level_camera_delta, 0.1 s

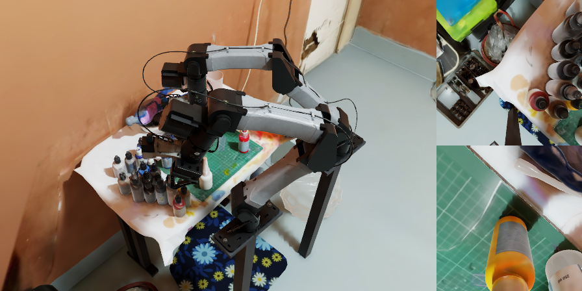R -63 922 950, 1 100 0, -1 0 100, 21. L -105 782 617, -46 89 -1, -1 1 100, 59. Camera 1018, 0 74 67, 100 0 0

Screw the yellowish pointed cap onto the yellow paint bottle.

R507530496502561494488 L500500500500500500501
